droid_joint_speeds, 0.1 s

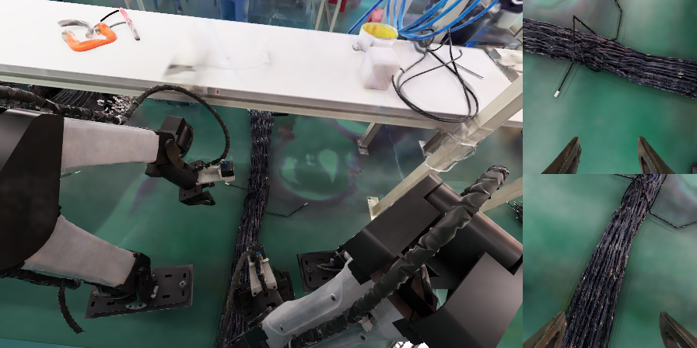R joints 118 100 38 -42 37 114, 3 -22 138, 63 11 -77, 17 -99 -1, 86. L joints -17 89 40 -32 25 68, 222 85 163, 0 -45 -89, -100 -4 2, 54. Camera -76 11 714, 53 -11 -84, -11 -99 6

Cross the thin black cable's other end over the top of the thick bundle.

done
